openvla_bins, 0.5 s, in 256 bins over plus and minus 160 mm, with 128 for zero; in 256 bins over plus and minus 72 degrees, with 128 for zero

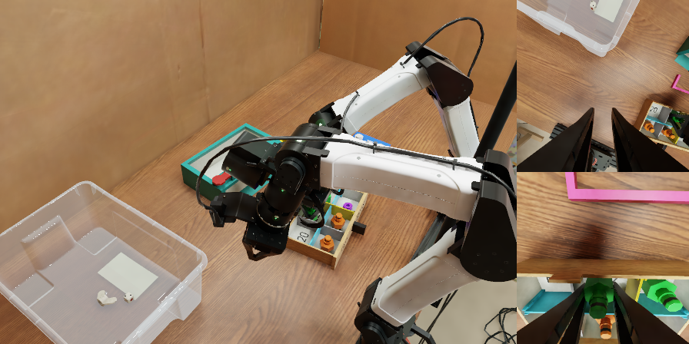R 132 98 1014, -2 75 66, 45 -58 68, 32. L -4 137 731, -28 68 68, 17 -66 73, 25. Camera 779, 0 -75 -66

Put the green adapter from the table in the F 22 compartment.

128 128 128 128 128 128 0 128 128 128 128 128 128 67
